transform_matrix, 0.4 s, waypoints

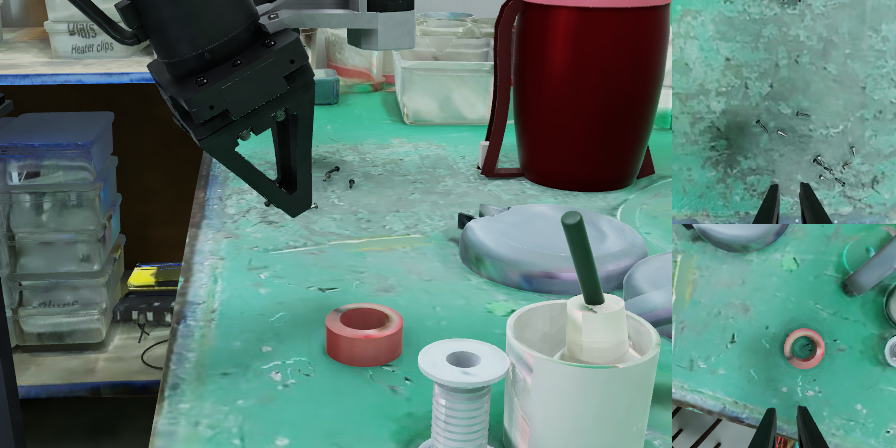R 408 -241 102, 39 15 -91, 34 -94 -1, 16. L 407 88 82, 41 -2 -91, 8 -100 5, 16. Camera 420 -713 256, 3 94 -35, 100 -4 -1
right matrix: 0.855 0.340 0.391 0.408 0.307 -0.941 0.146 -0.241 0.418 -0.005 -0.909 0.102; gripper: 0.016
left matrix: 0.909 0.079 0.409 0.407 0.094 -0.995 -0.016 0.088 0.406 0.053 -0.912 0.082; gripper: 0.016

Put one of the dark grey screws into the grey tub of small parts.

right matrix: 0.855 0.340 0.392 0.408 0.306 -0.941 0.147 -0.241 0.419 -0.005 -0.908 0.102
left matrix: 0.817 0.491 0.304 0.437 0.472 -0.871 0.138 0.112 0.332 0.030 -0.943 0.059
